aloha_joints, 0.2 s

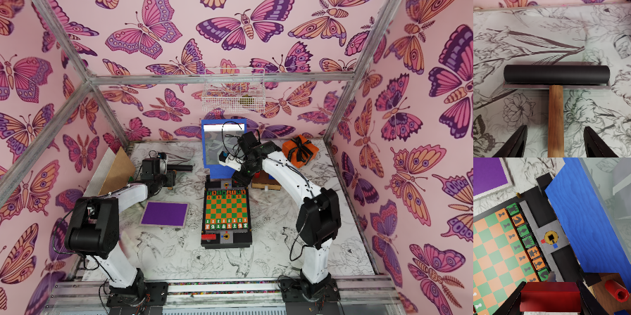R joints 29 110 103 -63 -15 -34, 370 -56 177, 17 40 -90, 91 -42 -2, 47. L joints -5 103 58 0 -1 0, 462 269 73, 70 -5 -71, -7 -100 0, 57. Camera -93 -46 888, 63 -1 -78, -2 -100 -1
[-0.085, 1.803, 1.006, 0.004, -0.019, -0.007, 0.62, 0.498, 1.922, 1.793, -1.106, -0.262, -0.600, 0.51]

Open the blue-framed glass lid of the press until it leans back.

[-0.085, 1.803, 1.006, 0.004, -0.019, -0.007, 0.62, 0.491, 1.791, 1.702, -1.006, -0.168, -0.346, 0.39]
